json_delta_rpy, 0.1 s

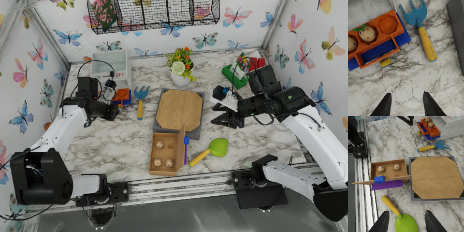R 168 -136 264, 22 73 -65, 95 -30 -1, 49. L 307 253 141, 46 -20 -86, -43 -90 -2, 43. Camera -170 22 860, 51 -3 -86, -9 -100 -3

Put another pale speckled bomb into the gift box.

{"right": {"grip": 0.53}, "left": {"position": {"x": 10.2, "y": 8.4, "z": -3.5}, "rotation": {"roll": -0.3, "pitch": -0.1, "yaw": 2.7}, "grip": 0.45}}
